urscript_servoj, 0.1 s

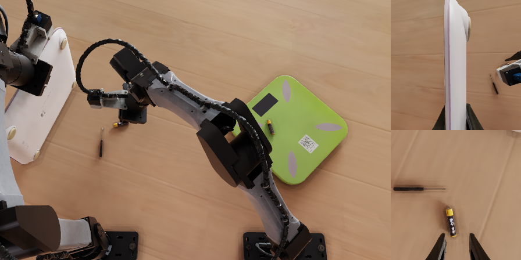R joints 44 133 107 -43 -22 -44, 337 186 48, -2 51 -86, 100 5 1, 30. L joints 16 87 95 -72 1 37, 335 324 263, 43 10 -89, -30 -92 -25, 21. Camera -13 -12 849, 36 0 -93, 1 -100 0
servoj([0.7763, 2.3207, 1.8745, -0.7450, -0.3812, -0.7740]) # right
rq_move(174) # right
servoj([0.2851, 1.5207, 1.6658, -1.2562, 0.0226, 0.6453]) # left
rq_move(199) # left

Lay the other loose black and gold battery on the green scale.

servoj([0.7886, 2.3330, 1.8974, -0.7715, -0.4132, -0.7864]) # right
rq_move(173) # right
rq_move(255) # left
